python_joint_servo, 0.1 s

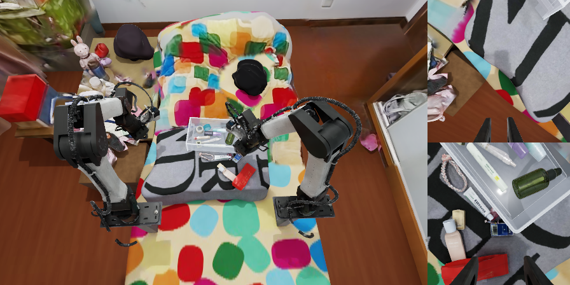R joints 33 107 45 -9 -5 -10, 278 -112 123, 22 25 -94, 70 -72 -2, 47. L joints 3 104 59 -39 10 53, 326 300 174, 12 -16 -98, -77 -64 1, 17. Camera -174 21 996, 48 -2 -88, -4 -100 0
right.servo_j([0.579, 1.862, 0.777, -0.159, -0.083, -0.179])
right.gripper.move(0.047)
left.servo_j([0.051, 1.807, 1.029, -0.683, 0.166, 0.921])
left.gripper.move(0.017)

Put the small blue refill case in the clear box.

right.servo_j([0.560, 1.886, 0.642, 0.069, -0.136, -0.303])
left.gripper.move(0.016)
